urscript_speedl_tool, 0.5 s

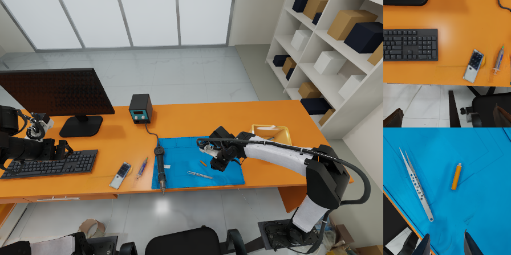R 101 716 380, -28 95 17, 54 0 84, 33. L -470 494 309, -3 89 46, 100 0 7, 92. Camera 806, -1 76 65, 100 1 0

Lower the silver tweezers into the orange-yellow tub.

speedl(in_tool([0.004, -0.026, 0.059, 0.12, 0.00, -0.33]), a=5) # right
rq_move(160) # right
speedl(in_tool([0.000, 0.000, 0.000, 0.00, 0.00, 0.00]), a=5) # left
rq_move(0) # left
